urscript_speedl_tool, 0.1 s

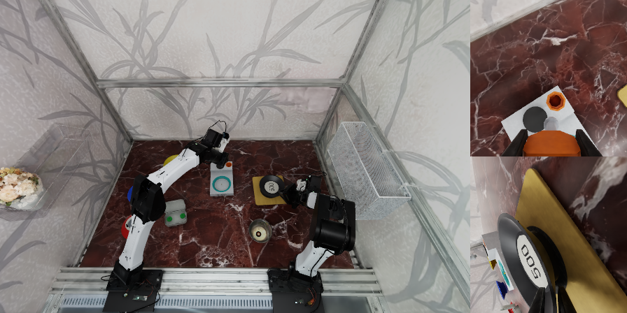R 213 869 468, -53 66 54, 44 75 -49, 14. L -69 772 608, 31 81 49, 87 -3 -50, 44. Camera 905, -1 78 63, 100 1 0

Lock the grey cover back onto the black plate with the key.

speedl(in_tool([0.001, 0.001, -0.041, 0.00, 0.00, 0.00]), a=5) # right
rq_move(215) # right
speedl(in_tool([0.001, 0.005, -0.002, 0.00, 0.00, 0.00]), a=5) # left
rq_move(255) # left
